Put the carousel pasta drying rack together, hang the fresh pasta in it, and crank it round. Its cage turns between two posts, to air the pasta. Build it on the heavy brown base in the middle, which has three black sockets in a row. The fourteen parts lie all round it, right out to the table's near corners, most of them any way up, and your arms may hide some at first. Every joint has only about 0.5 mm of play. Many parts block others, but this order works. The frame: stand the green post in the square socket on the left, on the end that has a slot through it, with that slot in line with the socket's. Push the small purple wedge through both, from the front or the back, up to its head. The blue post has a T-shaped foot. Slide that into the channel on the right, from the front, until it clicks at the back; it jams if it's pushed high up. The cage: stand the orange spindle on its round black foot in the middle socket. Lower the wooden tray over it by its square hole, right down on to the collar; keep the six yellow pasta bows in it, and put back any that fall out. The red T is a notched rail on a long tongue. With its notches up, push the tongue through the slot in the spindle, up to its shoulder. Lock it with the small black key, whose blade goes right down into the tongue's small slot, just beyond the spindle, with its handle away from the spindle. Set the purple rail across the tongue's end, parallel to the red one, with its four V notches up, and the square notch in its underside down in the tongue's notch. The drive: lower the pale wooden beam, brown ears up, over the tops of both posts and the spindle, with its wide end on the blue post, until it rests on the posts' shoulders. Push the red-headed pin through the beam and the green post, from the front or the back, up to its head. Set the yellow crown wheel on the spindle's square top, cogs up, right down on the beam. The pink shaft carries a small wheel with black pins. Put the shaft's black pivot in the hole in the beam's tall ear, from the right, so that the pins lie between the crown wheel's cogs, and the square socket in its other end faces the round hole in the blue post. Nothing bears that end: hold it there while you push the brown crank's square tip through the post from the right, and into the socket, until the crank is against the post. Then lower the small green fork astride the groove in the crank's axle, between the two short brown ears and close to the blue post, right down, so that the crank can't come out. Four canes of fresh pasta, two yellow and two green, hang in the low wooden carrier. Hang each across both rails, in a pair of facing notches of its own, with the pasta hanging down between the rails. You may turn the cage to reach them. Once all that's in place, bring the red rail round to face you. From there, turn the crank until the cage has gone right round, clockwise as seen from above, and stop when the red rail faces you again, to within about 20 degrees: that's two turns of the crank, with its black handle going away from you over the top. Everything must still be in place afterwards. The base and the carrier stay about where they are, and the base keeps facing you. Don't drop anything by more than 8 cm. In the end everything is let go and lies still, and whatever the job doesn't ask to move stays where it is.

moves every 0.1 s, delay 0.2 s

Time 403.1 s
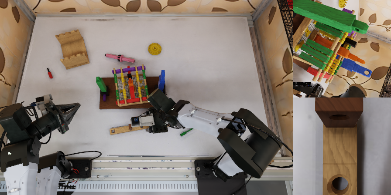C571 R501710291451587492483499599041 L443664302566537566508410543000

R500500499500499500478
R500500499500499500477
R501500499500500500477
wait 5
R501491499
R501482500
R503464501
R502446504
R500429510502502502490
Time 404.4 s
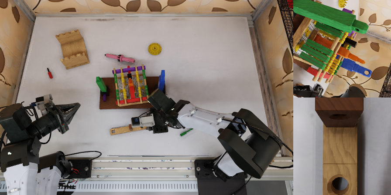C571 R502709289453588490483502599024 L443664302566537566508410543000

R501421512502502503490
R505421514
R508425514499502500490
R507428518
R506430521498501500490
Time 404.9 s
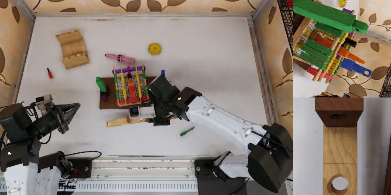C571 R501682296450587495486498599024 L443664302566537566508410543000

R502437529497501500490
R499447533496501499490
R495462533495501499490
R493470530495501499490
R494477524496500500490
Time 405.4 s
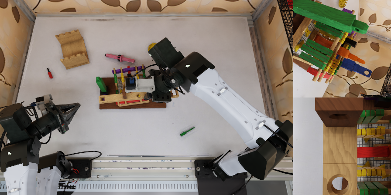C571 R499657311449586498490496599024 L443664302566537566508410543000

R492482524497500500490
R492486522
R491489520
R492493517498500502490
R494496513
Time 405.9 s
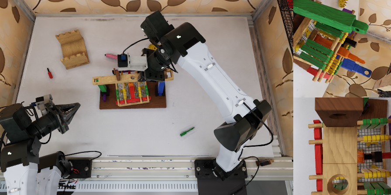C571 R494653323451587497491499600024 L443664302566537566508410543000

R495496511
R496498507
R497499505500500503490
R498500504500500503490
R498501504501500503490
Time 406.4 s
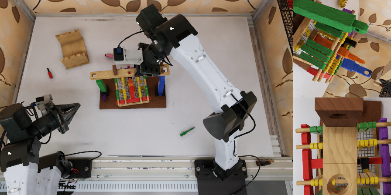C571 R492654326452587495492501600024 L443664302566537566508410543000

R498501504501500504490
R498501505502500504490
R498495505503500505490
R498489505503500505490
R499487503503500505490
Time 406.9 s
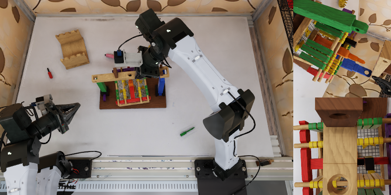C571 R492659327453588493492503600024 L443664302566537566508410543000

R499485502503500505490
R499485502503500505490
R499485502503500505490
R500485502503500504490
R500486501503500504490
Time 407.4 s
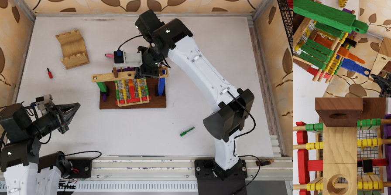C571 R492660327452587493492503600024 L443664302566537566508410543000

R499488500502500503490
R499492500
R499497501
hold
hold
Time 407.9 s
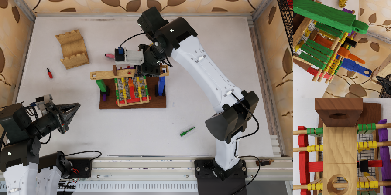C571 R492656327449586495492501600024 L443664302566537566508410543000

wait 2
R500502500
R500502500
R500502500
R500502500
R500503500
R500503500
R499503499
R498503498
R497505498500499499490
R497506499
R498507500
R498507500
R498508499
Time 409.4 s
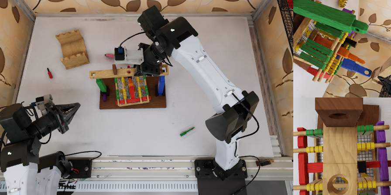C571 R491655327448586496492500600024 L443664302566537566508410543000

R499509499
R499509498
R499509498
R499508498
R499507498
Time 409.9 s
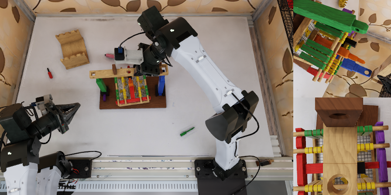C571 R491656328448586496492500600024 L443664302566537566508410543000

R499507498
R499508498
R499508498
R499505498
R499503499
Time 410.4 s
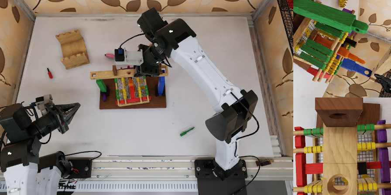C571 R491659328449586495492501600024 L443664302566537566508410543000

R499503499
R499504498
R499504498
R499504498
R499502499
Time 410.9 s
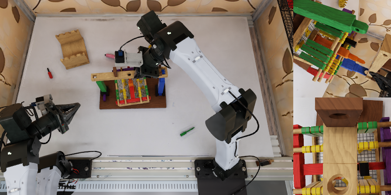C571 R491662328450586494492503600024 L443664302566537566508410543000

R499502499503500501490
R499501499503500501490
R499500499503500501490
R499499499503500501490
R499499499
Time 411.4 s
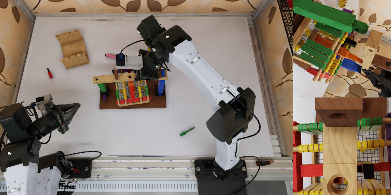C571 R491666327450586494492503600024 L443664302566537566508410543000

R499500499
R499499499
R500498498
R500498498
R500498498
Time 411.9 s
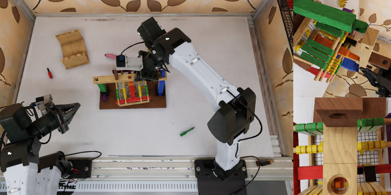C571 R491667328449586495492501600024 L443664302566537566508410543000

R500498498
R500498497
R500498498
R501497499
R501497500
